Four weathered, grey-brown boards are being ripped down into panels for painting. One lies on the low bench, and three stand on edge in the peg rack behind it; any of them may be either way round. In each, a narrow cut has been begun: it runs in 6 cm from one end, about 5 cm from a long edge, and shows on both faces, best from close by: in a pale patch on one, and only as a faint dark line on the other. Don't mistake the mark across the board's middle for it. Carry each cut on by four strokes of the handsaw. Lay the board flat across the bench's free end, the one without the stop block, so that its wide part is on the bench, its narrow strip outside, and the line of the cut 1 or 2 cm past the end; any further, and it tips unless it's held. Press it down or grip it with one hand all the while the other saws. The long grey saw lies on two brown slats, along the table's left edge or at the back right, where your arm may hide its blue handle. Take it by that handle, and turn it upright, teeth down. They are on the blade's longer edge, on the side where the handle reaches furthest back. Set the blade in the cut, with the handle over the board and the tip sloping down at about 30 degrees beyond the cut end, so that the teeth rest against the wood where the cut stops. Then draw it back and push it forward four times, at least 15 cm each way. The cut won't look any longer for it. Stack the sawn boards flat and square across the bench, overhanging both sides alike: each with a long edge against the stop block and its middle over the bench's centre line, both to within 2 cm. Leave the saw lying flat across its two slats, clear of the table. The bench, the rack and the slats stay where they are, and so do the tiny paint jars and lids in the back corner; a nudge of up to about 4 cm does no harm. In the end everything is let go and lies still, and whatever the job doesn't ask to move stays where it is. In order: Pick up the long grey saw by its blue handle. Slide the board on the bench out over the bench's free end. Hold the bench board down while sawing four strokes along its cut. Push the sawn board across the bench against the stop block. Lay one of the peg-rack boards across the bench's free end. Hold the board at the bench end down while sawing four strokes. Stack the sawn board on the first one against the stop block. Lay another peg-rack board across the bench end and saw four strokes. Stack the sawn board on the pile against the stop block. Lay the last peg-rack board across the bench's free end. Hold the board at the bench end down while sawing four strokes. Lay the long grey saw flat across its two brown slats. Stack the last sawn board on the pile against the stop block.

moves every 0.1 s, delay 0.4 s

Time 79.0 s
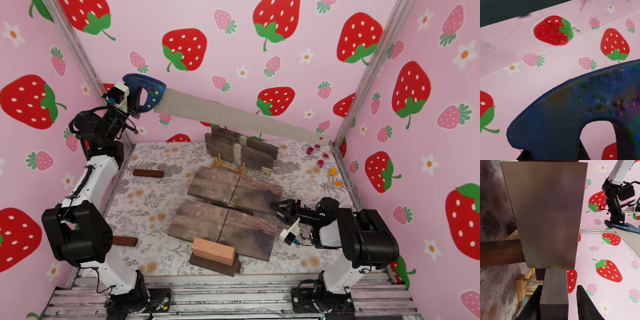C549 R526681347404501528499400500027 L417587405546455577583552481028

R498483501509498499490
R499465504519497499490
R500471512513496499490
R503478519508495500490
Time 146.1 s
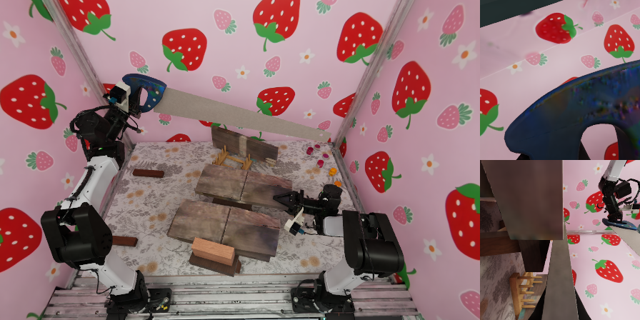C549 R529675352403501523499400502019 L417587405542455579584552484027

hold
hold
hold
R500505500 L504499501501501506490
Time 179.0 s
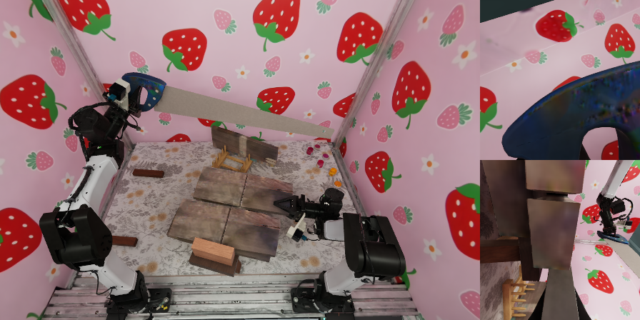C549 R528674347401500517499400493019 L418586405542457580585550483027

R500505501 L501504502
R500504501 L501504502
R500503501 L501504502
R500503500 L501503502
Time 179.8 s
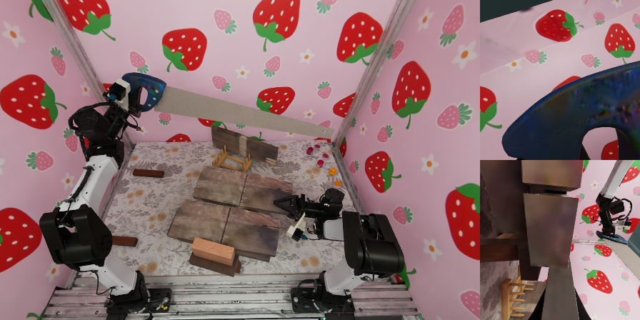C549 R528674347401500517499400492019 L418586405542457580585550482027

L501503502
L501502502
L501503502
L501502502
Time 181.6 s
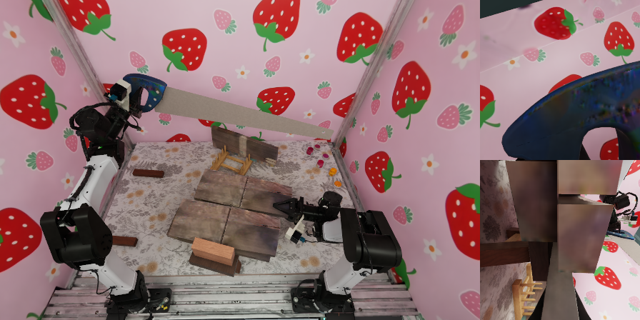C549 R528679347402500519500400500019 L418587406542458581585550482027

R500505501 L500498499
R500505501497501500540
R500505501497501500540
R500505501497501500540
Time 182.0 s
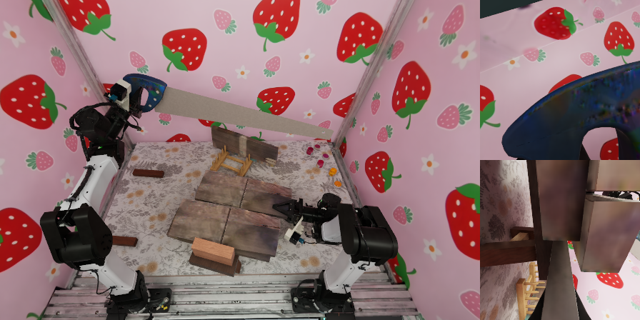C549 R528681347402500520499400499019 L418587406542458581585550482027

R500505500497501500512
R500505500496500500507
R500504499496500500500
R500503499497500500500
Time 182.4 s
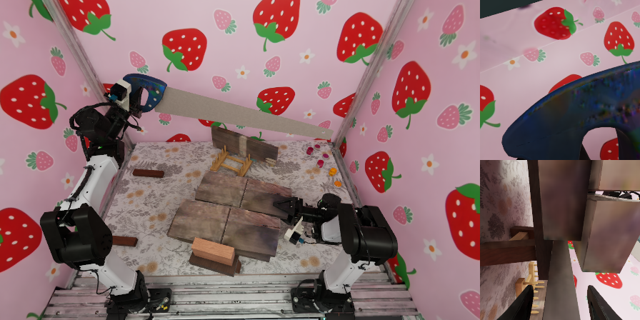C549 R528681347402500520499400498059 L418587406542458581585550482027

hold
hold
R507497510501502500500
R513496520501505500500
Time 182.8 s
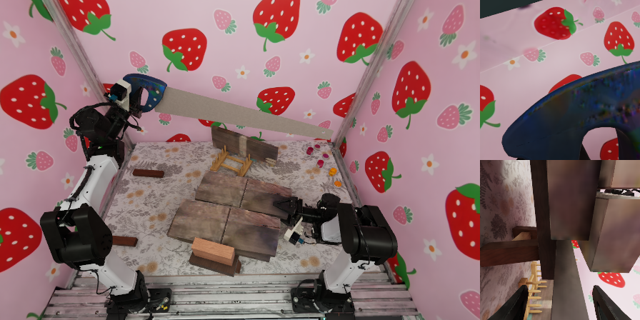C549 R528683347402501520499400501068 L418587406542458581585550482027

R519495529502507500500
R523498534501508500500
R523500534499508500500
R523500533499508501500
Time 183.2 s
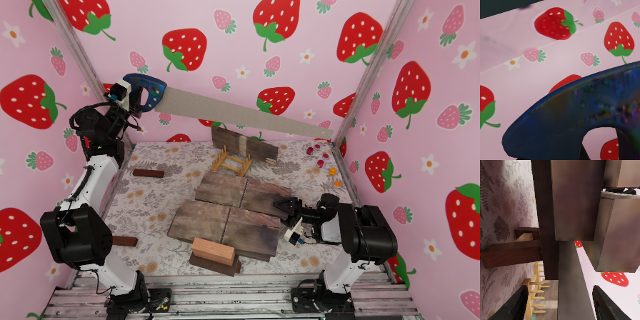C549 R529683348402501521499400503068 L418587406542458581585550482027

R523500533499508501495
R523501533499508501495
R517498524500506500500
R511496515501504500500
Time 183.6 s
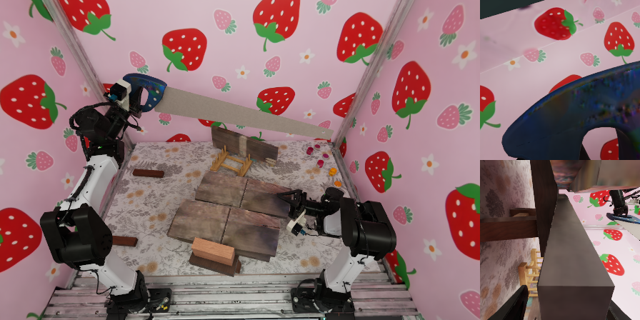C549 R534682357404501528499400500068 L418587406542458580585550482027

R506499507
R505500504
R505500504499502500460
R505500504500502500460
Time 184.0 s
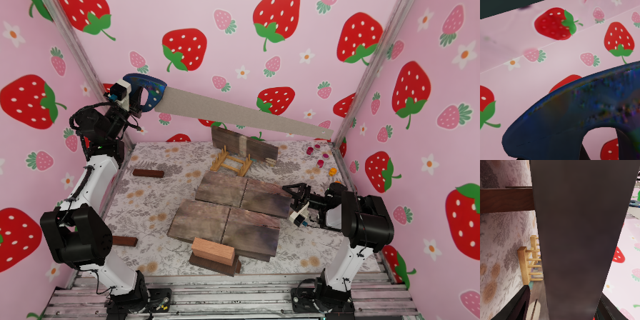C549 R539683365406501534499400501064 L418587406542458580585550482027

R504499504500501500460
R503499503500501500476
R502500502500501500482
R502502501499501500482
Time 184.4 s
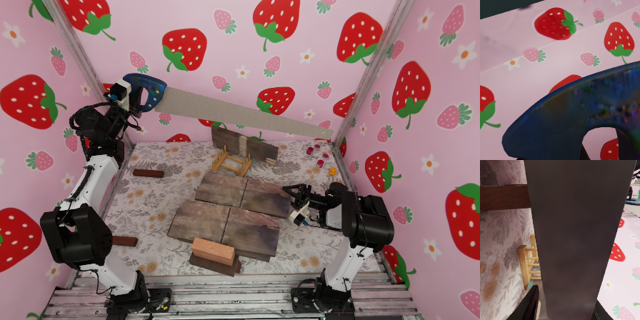C549 R540683365406501535499400502035 L418587406542458580585550482027

R502502501499501500482
R501488501501500500490
R501474500502499500490
R501461499504499500490
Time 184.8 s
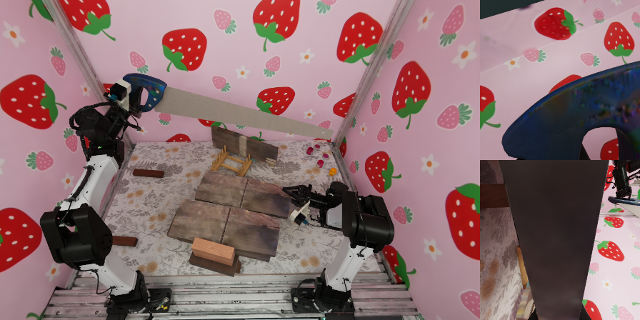C549 R540682366406501535499400501019 L418587406542458580585550482027

R500451498506498499490
R497446495507496499490
R495445493507495499490
R488461481505495500490
R481476469503495500490
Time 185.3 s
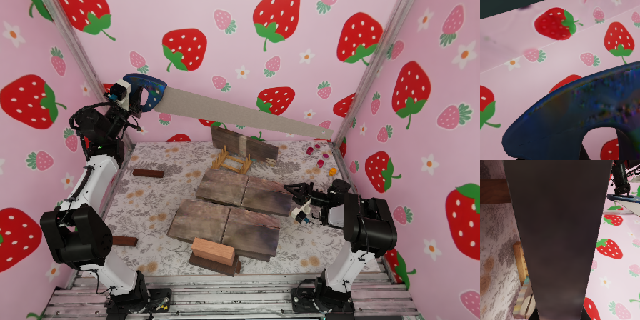C549 R541677367407501536499400500019 L418587406542458580585550482027

R475487460502496500490
R472490456503496500490
R472489457504497500490
R474489460504498501490
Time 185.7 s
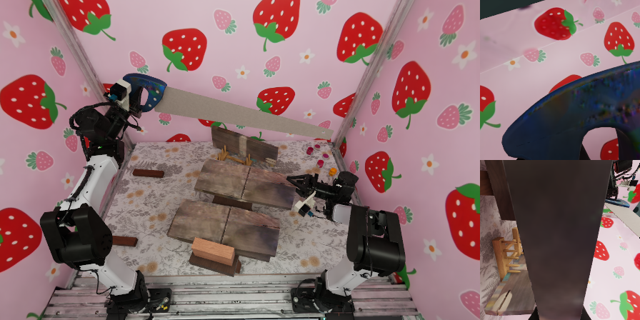C549 R542665366407500537498400494019 L418587406542458580585550482027

R475490462504499501490
R476491464504499501490
R479496467501500501490
R481502470497501501490
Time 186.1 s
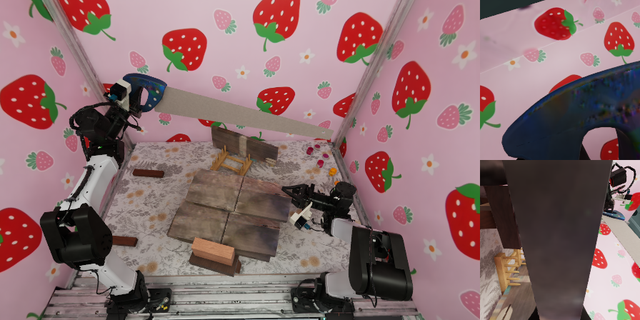C549 R535664353406500535498400495019 L418587406542458580585550482027

R487503480496501501490
R492501489497501501490
R496497497
R497495497
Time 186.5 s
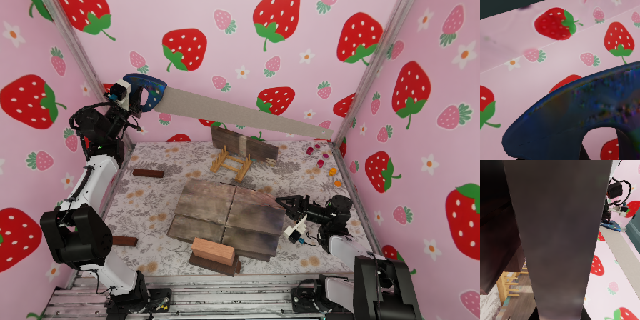C549 R528664342406499535498400494019 L418587406542458580585550482027

R496493495503498501490
R495493493503497501490
R496492493504497501490
R497492494504497501490
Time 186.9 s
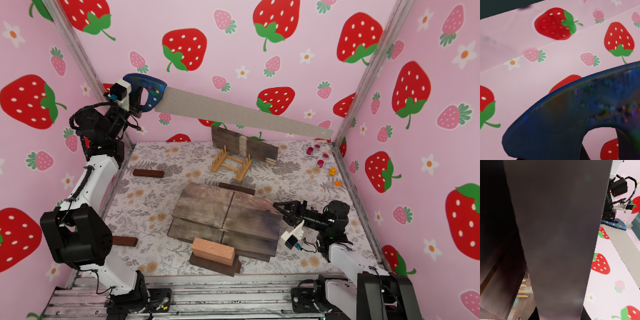C549 R527666340407501538498400499019 L418587406542458580585550482027

R498493496504498500490
R499496497503498500490
R499498498
hold
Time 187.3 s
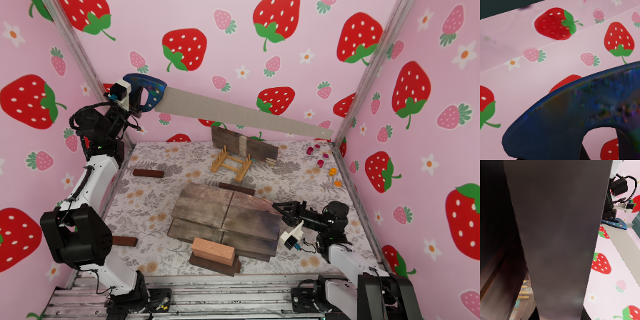C549 R526666340407501537499400500019 L418587406542458580585550482027

hold
R500502502
R500502502
R501502502
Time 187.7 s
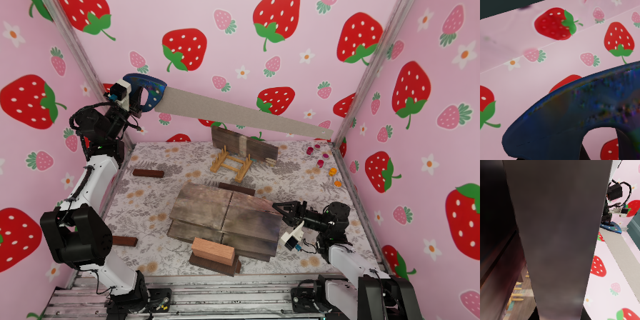C549 R525664339406499535499400496019 L418587406542458580585550482027

R501501502
R500501501
hold
R501506502499501500490
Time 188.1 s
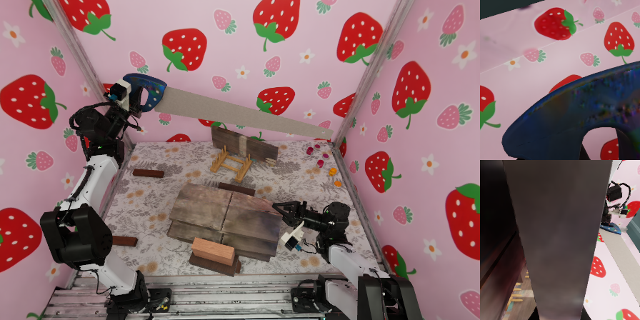C549 R525664338406499535499400496019 L418587406542458580585550482027

R501512502498501500490
R502517502497501500490
R503518501498502500490
R503516502499502500490
R503518501498502500490
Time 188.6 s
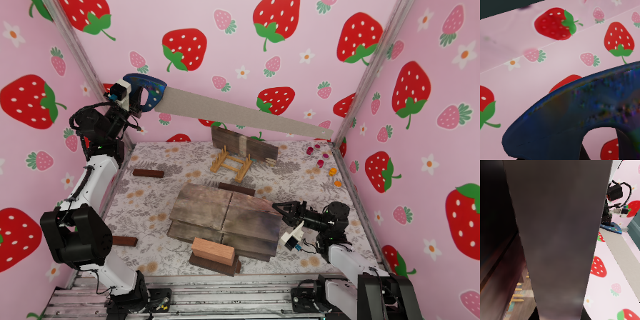C549 R525665339406500535499400497019 L418587406542458580585550482027

R503519501495502500490
R503519501492503500490
R503519502491503500490
R503520502489504500490
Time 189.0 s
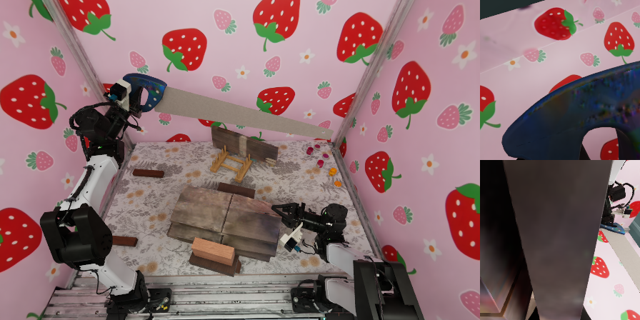C549 R525668339406499534500400496019 L418587406542458580585550482027

R503520502489504500540
R503520502489504500540
R502521502488504500540
R502530504484504499514
